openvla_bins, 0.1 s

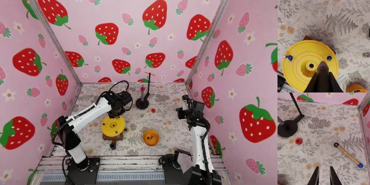R 290 118 796, -8 -15 98, 99 -9 7, 20. L -157 147 785, -18 41 89, 87 -35 34, 22. Camera 898, -1 -64 -77

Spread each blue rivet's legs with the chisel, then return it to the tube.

128 128 128 128 128 128 54 129 129 130 127 126 126 31
